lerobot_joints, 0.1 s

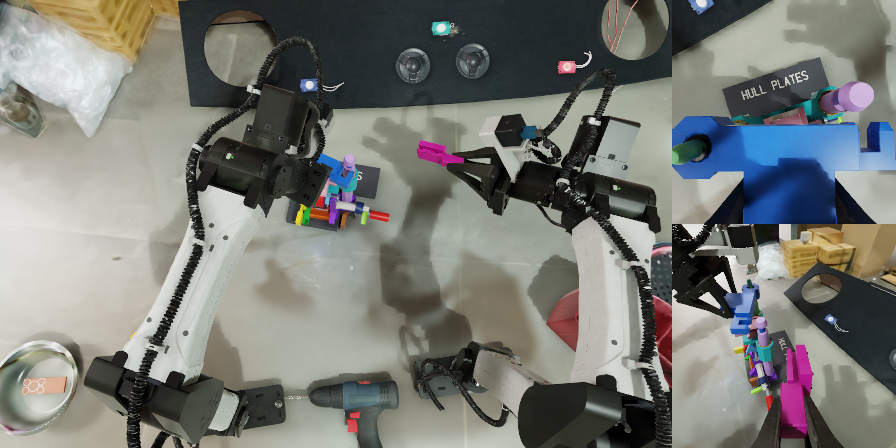R joints -24 78 71 -51 -65 -55, 328 -211 295, 57 74 -36, 79 -62 -1, 16. L joints -27 101 103 -65 5 9, 368 24 241, 35 -28 -89, -61 -79 1, 52. Camera 87 17 829, 30 -5 -95, -15 -99 0
{"right_j1.pos": -24.4, "right_j2.pos": 77.8, "right_j3.pos": 70.6, "right_j4.pos": -51.3, "right_j5.pos": -65.2, "right_j6.pos": -55.4, "right_grip.pos": 17, "left_j1.pos": -27.2, "left_j2.pos": 101.3, "left_j3.pos": 102.8, "left_j4.pos": -65.2, "left_j5.pos": 5.0, "left_j6.pos": 8.9, "left_grip.pos": 55}

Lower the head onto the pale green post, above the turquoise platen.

{"right_j1.pos": -24.4, "right_j2.pos": 77.8, "right_j3.pos": 70.6, "right_j4.pos": -51.3, "right_j5.pos": -65.2, "right_j6.pos": -55.4, "right_grip.pos": 0, "left_j1.pos": -27.3, "left_j2.pos": 100.7, "left_j3.pos": 100.9, "left_j4.pos": -63.4, "left_j5.pos": 5.1, "left_j6.pos": 8.2, "left_grip.pos": 11}
